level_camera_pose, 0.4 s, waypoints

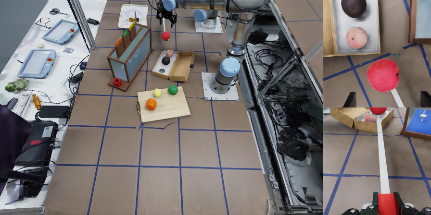R 49 921 1500, 1 55 -84, -100 -2 -3, 25. L 63 797 1146, 1 100 0, -93 1 37, 86. Camera 1017, 3 87 49, 100 -4 0
R512730625501555416400498497025 L516699537501600500407501537086

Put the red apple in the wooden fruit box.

R512730625501555416400498497001 L516720536500600500408500538087
